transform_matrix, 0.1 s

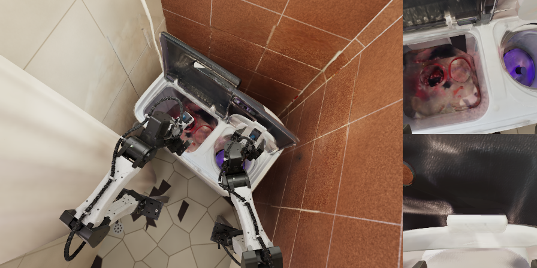R 409 -150 610, 89 -32 -32, -34 -94 2, 80. L 322 116 638, 55 -33 -77, -51 -86 0, 94. Camera 131 -22 1392, 27 9 -96, 32 -95 0
right matrix: 0.311 -0.337 0.889 0.409 -0.095 -0.941 -0.323 -0.150 0.946 0.016 -0.325 0.610; gripper: 0.080
left matrix: 0.665 -0.510 0.546 0.322 -0.393 -0.860 -0.326 0.116 0.636 0.002 -0.772 0.638; gripper: 0.094

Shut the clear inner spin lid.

right matrix: 0.310 -0.335 0.890 0.412 -0.100 -0.942 -0.320 -0.150 0.946 0.010 -0.325 0.608
left matrix: 0.665 -0.510 0.545 0.322 -0.393 -0.860 -0.326 0.116 0.635 0.003 -0.773 0.638
